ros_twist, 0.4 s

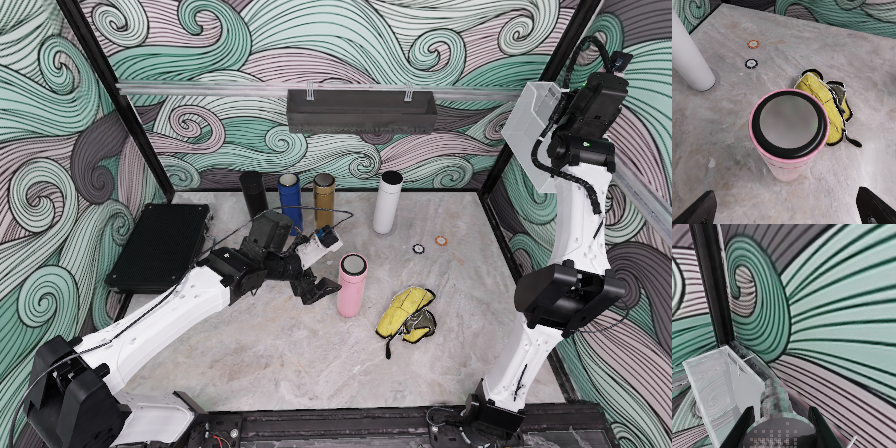R 524 -544 488, 75 -65 -5, -65 -76 1, 36. L 273 17 225, 28 -74 -61, -93 -36 1, 91. Camera -94 21 828, 64 -3 -77, -2 -100 2

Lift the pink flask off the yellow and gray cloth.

right_twist: {linear: {x: -0.001, y: 0.002, z: -0.014}, angular: {x: 0.01, y: 0.03, z: 0.00}}
right_gripper: {position: 0.061}
left_twist: {linear: {x: 0.032, y: -0.109, z: -0.095}, angular: {x: 0.02, y: 0.01, z: 0.01}}
left_gripper: {position: 0.092}
